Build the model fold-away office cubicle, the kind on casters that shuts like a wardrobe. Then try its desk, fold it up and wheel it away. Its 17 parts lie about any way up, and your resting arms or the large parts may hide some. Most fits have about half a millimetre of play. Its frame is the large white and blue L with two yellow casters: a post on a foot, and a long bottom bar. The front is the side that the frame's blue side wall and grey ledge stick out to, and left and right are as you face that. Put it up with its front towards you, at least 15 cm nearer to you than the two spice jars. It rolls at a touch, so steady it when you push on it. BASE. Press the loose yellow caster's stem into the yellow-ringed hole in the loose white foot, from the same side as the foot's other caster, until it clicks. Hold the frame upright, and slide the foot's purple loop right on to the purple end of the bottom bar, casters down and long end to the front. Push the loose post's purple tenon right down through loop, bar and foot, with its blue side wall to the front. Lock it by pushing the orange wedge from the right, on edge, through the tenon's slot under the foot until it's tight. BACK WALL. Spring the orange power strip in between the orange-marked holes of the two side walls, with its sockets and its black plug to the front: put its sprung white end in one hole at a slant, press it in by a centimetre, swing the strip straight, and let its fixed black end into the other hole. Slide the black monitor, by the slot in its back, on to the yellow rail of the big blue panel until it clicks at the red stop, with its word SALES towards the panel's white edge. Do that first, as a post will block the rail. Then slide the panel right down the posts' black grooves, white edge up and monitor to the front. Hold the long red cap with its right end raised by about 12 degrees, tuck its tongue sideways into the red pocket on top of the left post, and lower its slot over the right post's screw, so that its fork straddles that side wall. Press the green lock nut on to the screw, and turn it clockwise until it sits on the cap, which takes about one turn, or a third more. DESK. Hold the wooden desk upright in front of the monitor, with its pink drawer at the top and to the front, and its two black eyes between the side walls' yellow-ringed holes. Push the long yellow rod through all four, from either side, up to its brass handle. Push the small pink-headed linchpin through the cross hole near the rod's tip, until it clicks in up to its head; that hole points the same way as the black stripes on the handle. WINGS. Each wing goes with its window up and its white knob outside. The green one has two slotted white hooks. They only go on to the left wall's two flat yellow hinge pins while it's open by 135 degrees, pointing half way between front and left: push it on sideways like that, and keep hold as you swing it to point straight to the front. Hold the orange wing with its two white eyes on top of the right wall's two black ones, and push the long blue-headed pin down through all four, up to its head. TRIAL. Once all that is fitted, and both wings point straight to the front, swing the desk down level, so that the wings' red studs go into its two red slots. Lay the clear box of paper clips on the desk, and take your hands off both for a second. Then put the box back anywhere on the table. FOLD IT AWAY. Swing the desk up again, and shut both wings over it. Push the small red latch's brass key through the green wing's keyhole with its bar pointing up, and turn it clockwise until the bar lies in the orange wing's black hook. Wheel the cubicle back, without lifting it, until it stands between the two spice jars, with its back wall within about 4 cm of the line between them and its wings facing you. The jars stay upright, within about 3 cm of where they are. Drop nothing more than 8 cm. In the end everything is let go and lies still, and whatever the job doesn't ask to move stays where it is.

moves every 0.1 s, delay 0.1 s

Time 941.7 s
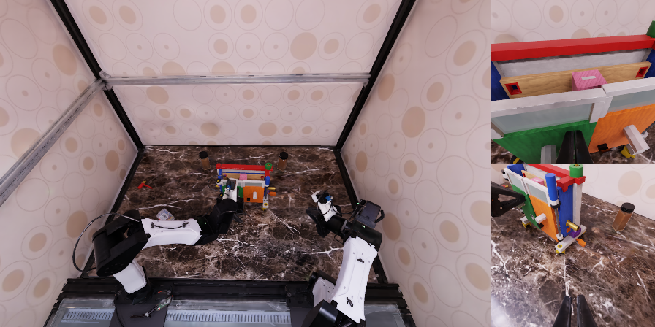C551 R552673336446549568578500563005 L486681363523527594597499476004

L500500504501494501500
L500500503501496501500
L500500503501496501500
L500500503501496500500
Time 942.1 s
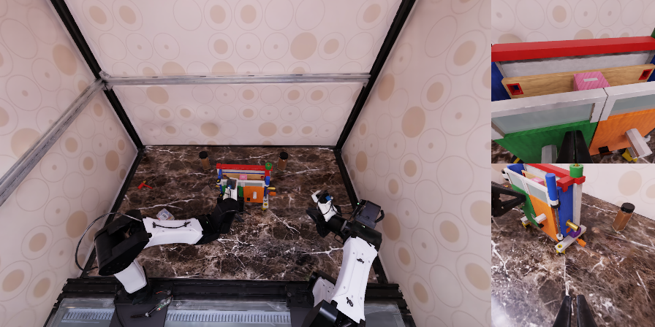C551 R552673336446549568578500563005 L486681363521526594598500478004

L500500503501497500500
L500500502
hold
hold
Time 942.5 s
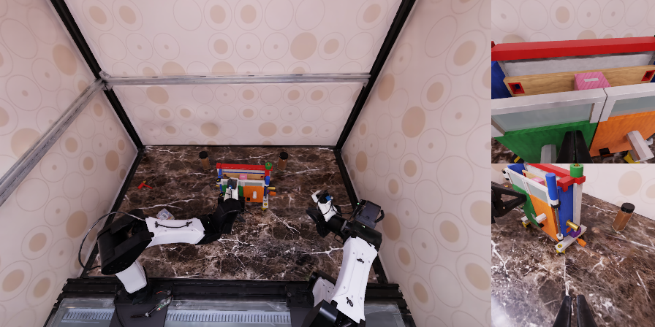C551 R552673336446549568578500563005 L486681364518526595598500481004

hold
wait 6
L499498494
L498497488
L495494476
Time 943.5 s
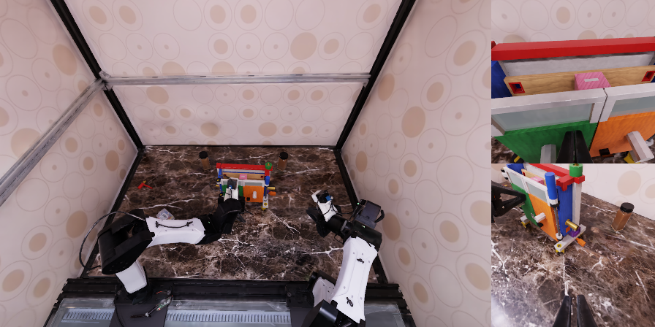C551 R552673337446550568578500562005 L487681363518526595598500481004

L492491465
L476490466496496498500
L461491473492491496500
L462498484492491498500
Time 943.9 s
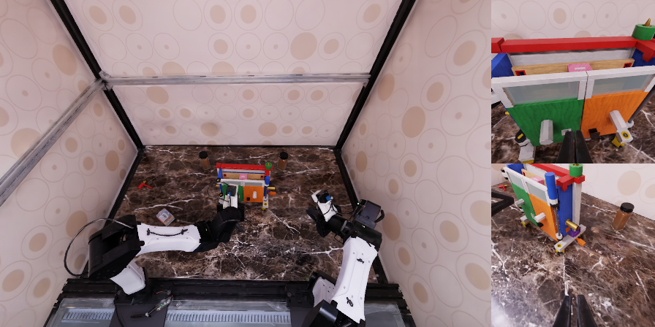C551 R552673337446550568578500562005 L485677354519526594598495481004

L458508495489489499500
L454518503486488500500
L452520506485488500500
L451516507485488497500
